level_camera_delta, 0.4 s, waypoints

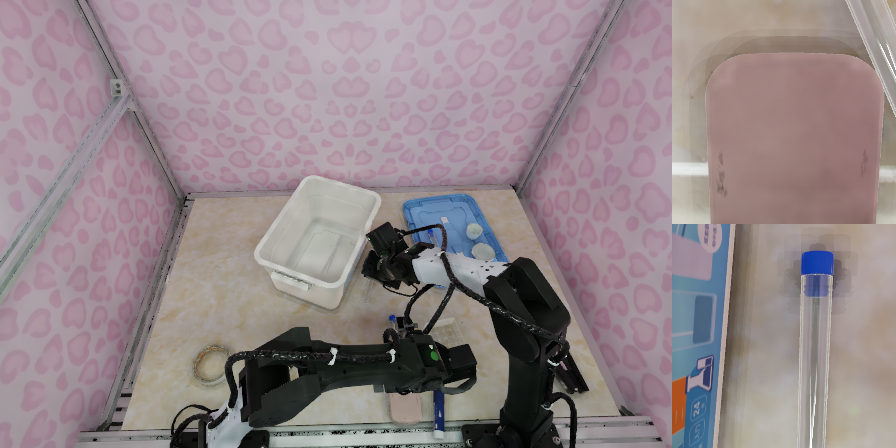R 86 830 508, -26 87 42, 89 39 -25, 27. L 133 834 246, -3 96 28, 100 1 5, 94. Camera 885, -1 77 63, 100 2 0

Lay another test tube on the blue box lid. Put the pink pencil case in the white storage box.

R503525504500501499499 L501522505501501499501
